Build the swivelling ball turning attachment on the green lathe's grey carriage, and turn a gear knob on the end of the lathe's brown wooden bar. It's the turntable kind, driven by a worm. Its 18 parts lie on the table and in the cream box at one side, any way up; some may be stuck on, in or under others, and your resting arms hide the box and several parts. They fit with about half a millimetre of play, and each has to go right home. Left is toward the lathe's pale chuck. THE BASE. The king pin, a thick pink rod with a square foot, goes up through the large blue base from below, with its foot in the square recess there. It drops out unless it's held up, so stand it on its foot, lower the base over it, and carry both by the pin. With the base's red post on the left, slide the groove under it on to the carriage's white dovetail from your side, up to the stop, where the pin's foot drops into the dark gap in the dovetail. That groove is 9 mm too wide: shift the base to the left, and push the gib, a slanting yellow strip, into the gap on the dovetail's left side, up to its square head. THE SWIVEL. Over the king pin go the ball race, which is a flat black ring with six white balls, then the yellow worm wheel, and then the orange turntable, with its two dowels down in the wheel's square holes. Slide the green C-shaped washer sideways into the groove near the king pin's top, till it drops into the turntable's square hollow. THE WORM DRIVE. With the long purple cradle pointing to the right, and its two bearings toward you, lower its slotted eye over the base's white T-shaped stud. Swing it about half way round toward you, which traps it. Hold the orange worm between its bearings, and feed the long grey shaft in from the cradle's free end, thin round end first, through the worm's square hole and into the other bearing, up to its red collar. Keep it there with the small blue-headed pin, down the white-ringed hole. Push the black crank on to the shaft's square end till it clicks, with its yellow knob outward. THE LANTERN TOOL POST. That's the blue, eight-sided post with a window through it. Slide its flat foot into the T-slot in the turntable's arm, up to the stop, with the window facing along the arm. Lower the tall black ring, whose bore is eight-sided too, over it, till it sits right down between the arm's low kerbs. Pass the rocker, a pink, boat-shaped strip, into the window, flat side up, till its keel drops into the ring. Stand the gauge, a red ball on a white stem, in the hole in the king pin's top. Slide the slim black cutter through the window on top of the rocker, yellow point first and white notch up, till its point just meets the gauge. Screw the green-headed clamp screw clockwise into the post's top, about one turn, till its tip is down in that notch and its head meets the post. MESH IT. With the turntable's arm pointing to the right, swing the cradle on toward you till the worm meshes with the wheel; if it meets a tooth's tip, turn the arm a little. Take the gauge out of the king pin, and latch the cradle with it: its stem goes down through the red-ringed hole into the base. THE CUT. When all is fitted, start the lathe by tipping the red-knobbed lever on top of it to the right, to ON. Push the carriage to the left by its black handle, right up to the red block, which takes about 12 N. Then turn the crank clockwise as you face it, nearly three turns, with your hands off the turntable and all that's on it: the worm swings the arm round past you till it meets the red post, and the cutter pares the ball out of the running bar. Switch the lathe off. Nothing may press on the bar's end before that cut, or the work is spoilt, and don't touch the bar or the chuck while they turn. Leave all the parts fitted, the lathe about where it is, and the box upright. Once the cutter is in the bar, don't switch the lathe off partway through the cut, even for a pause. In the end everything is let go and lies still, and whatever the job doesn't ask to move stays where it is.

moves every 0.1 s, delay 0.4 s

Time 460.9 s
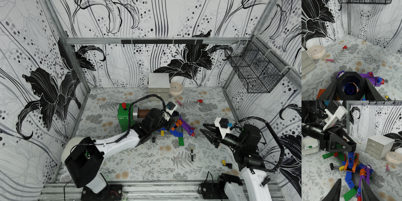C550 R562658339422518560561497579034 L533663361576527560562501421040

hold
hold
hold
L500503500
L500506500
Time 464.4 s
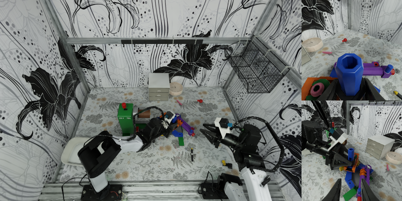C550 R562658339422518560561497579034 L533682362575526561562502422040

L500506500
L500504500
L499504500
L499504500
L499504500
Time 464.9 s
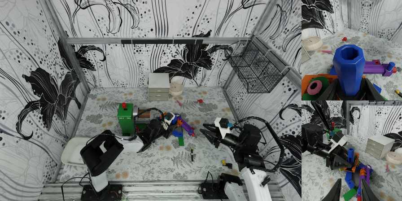C550 R562658339422518560561497579034 L533685362575526561562502422040

L499504500
L499504500
L499504500
L499504500
L499504500
L499504500
L499504500
L499504500
L499504500
L499503500
L499503500
L499503500
L500503500
L500503500
L500503500
L500503500
L500503500
L500503500
L500503500
L500503500
L499503500
L499503500499500500514
L500503500499500500511
L500502499500500500509
L500502499
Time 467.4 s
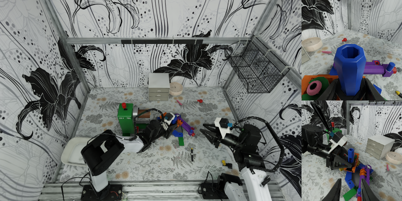C550 R562658339422518560561497579034 L533685362576524561562502422040

L499502500
L499502500
L493492495
L487483490
L481473486
L479463483
L487462489502501497500
L495463495504501495500
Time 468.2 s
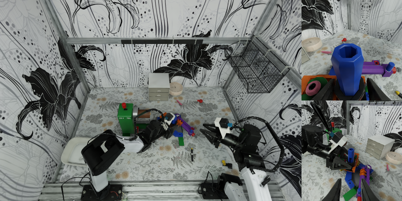C550 R562658339422518560561497579034 L533685361576525561562502422051

L500470499505501494500
L501472501505501494500
L502468501506501493500
L502467501507501492500
L503467502507501492500
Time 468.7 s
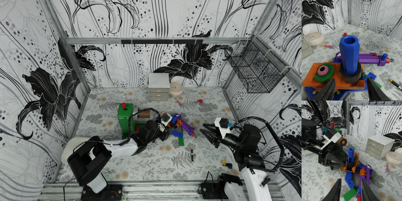C550 R562658339422518560561497579034 L527683356574532560562502422051

L503472502506501493500
L503481501504501495500
L503488501503501497500
L503492501
L502494501
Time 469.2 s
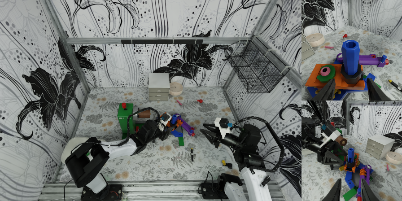C550 R562658339422518560561497579034 L526680356574529560563502422051

L502496501
hold
hold
hold
hold
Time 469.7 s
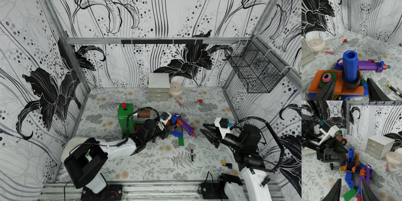C550 R562658339422518560561497579034 L527676357576525560562502422051

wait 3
R503505518497502499500 L488498494500502500500
R505510535495505497500 L477495489501504500500
R507521559492508495500 L460493479502507499500
R508527573491511492500 L451497470502510500500
R508531580493513490494 L452503464501512500500
R508531582495514488494 L457505462500514500500
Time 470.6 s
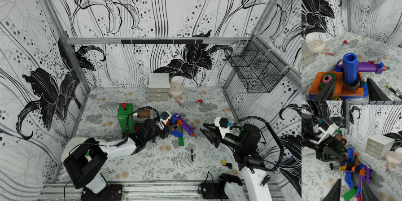C550 R562659340422519560561498579034 L526674357576523560562502421051

R506533581497514487500 L466510463498514500500
R505533582497514487500 L472514464497514501500
R503538581496513486500 L486519473495511503500
R503542580495513486500 L495522482494508504500
R502545577494512485500 L501523489493505504500
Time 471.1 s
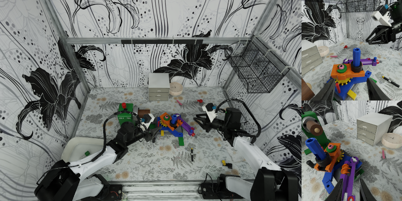C550 R563676367431539561568508573029 L506665348582513556556504417051

R502549573493511484500 L500523493493503504500
R502549563493509485500 L499522495494502504500
R502552552492508485500 L499522496494501504500
R502549536492506487500 L499519497495501503500
R502545526492505488500 L499513499497500502500
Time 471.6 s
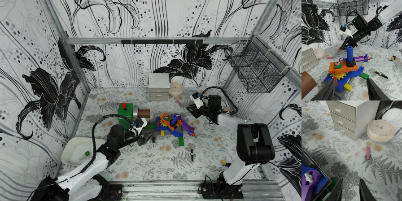C550 R562693398447556563577502563029 L501664341587510548548505412051

R502532512494503492500 L500506500
R503521505496502494500
R503513499497501496500
R502510499498500497500
R500510499
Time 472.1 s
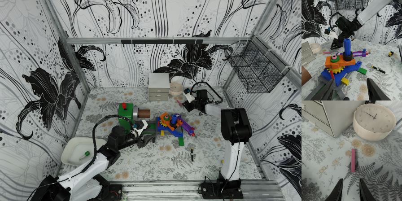C550 R561708417461567563582495557029 L501669340587515546546501411051

R500509499
R499509499
R499508499
R499505499
hold
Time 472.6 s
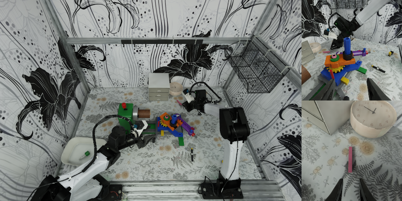C550 R562710418464570562583493556029 L501670340587516546546501411051

hold
hold
hold
hold
R498505504
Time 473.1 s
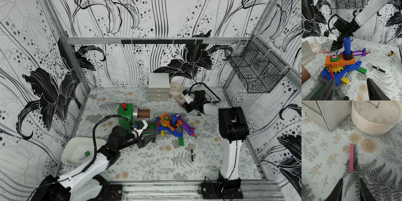C550 R561713417465571561582493556029 L501670340587516546546501411051

R496509507
R495513509
R495513509
R496507507
R497502508
R497500509
R497501510
R497504510
R497505508
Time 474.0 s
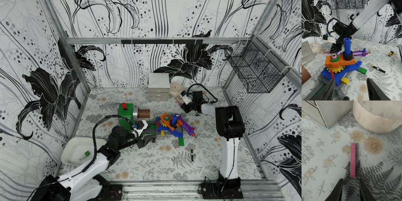C550 R560718419465573559582494557029 L501669340587516546546501411051

R498503507
R498500505
R499499504
R499499503
R500499503
